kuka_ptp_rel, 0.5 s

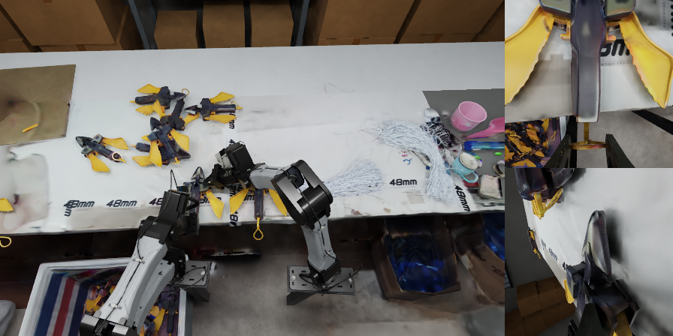R joints 40 119 66 8 -39 56, 304 166 45, 1 84 -54, 3 -54 -84, 0. L joints -11 34 23 -54 0 -15, 152 200 55, 41 -8 -91, 4 -99 10, 33. Camera -154 -6 969, 49 1 -87, 4 -100 1

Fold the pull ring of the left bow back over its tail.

R: PTP_REL {A1 -0.09, A2 -0.08, A3 -0.21, A4 0.28, A5 -0.08, A6 0.02}
L: PTP_REL {A1 -0.85, A2 -0.03, A3 -0.08, A4 -0.32, A5 -0.97, A6 -1.05}
L: GRIP(73.6)
